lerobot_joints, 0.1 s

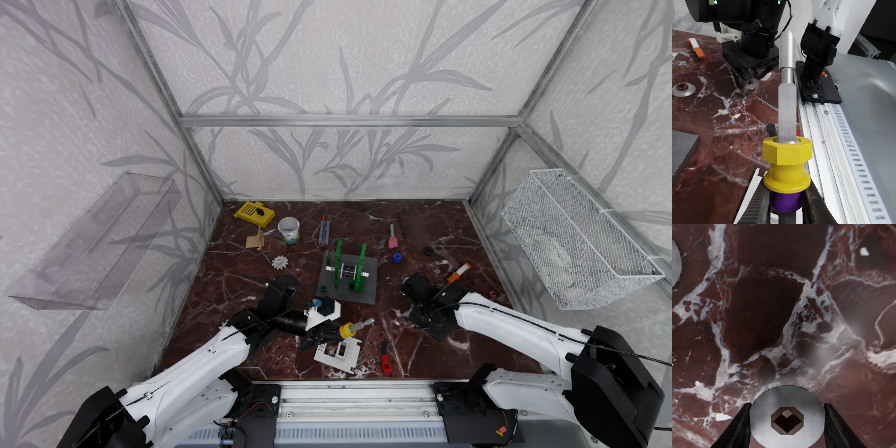R joints 37 77 40 -51 13 78, 182 -215 49, 16 -16 -97, -67 -74 1, 50. L joints -33 59 25 -7 56 24, 126 50 156, -12 -92 -38, -98 5 20, 22. Camera -51 61 800, 64 -1 -77, -1 -100 0
{"right_j1.pos": 37.1, "right_j2.pos": 76.7, "right_j3.pos": 39.7, "right_j4.pos": -51.4, "right_j5.pos": 12.9, "right_j6.pos": 78.4, "right_grip.pos": 54, "left_j1.pos": -33.4, "left_j2.pos": 59.4, "left_j3.pos": 25.3, "left_j4.pos": -7.4, "left_j5.pos": 56.4, "left_j6.pos": 23.6, "left_grip.pos": 23}

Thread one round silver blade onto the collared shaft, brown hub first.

{"right_j1.pos": 37.2, "right_j2.pos": 74.0, "right_j3.pos": 41.1, "right_j4.pos": -51.0, "right_j5.pos": 8.7, "right_j6.pos": 72.3, "right_grip.pos": 42, "left_j1.pos": -33.4, "left_j2.pos": 59.4, "left_j3.pos": 25.3, "left_j4.pos": -7.4, "left_j5.pos": 56.4, "left_j6.pos": 23.6, "left_grip.pos": 12}
